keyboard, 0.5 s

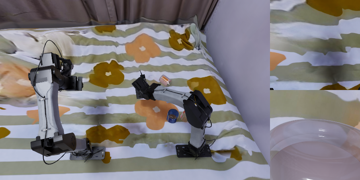R 63 813 525, -2 80 60, 99 -8 13, 66. L -321 601 426, 0 89 45, 100 -1 1, 92. Camera 899, 0 83 55, 100 0 0

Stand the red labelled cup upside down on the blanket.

R> a25 f4 s81 i29 q1 j4 x4
